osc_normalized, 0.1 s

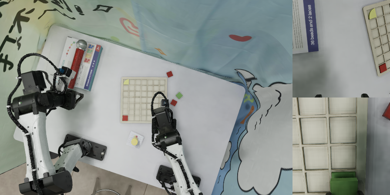R 233 -73 32, 21 9 -97, 29 -96 -2, 24. L 230 292 172, 31 -33 -89, 0 -94 34, 39. Camera 272 18 1034, 4 1 -100, 31 -95 0

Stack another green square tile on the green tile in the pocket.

[-0.002, -0.001, -0.009, -0.008, 0.007, 0.000, 0.60, 0.000, 0.000, 0.000, 0.000, 0.000, 0.000, 0.16]
